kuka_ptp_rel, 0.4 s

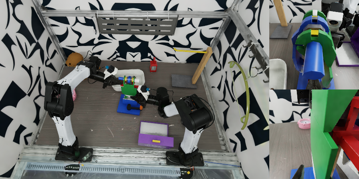R joints 26 104 35 60 -47 -8, 317 -10 152, 28 96 -10, 96 -28 3, 24. L joints -12 112 91 -54 71 75, 359 66 217, -11 -94 -32, -99 12 -1, 0. Camera -169 -36 925, 56 2 -82, 4 -100 0

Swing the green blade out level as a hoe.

R: PTP_REL {A1 4.04, A2 -8.85, A3 -5.18, A4 -2.61, A5 5.10, A6 24.42}
L: PTP_REL {A1 0.00, A2 0.00, A3 -0.06, A4 0.07, A5 0.00, A6 0.00}
